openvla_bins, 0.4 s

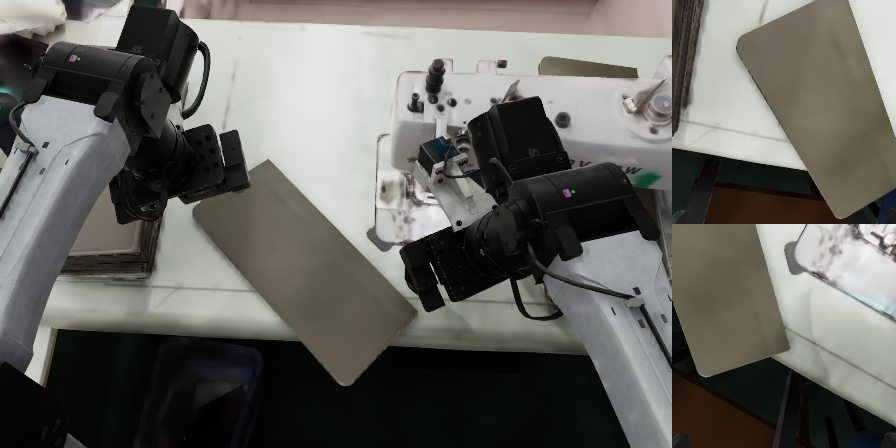R 123 42 675, -21 22 95, 89 -36 28, 95. L -155 -31 710, 11 30 95, 96 -28 -2, 95. Camera 822, 0 -42 -91

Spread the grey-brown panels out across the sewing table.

105 139 161 121 119 113 255 143 135 163 118 129 119 255
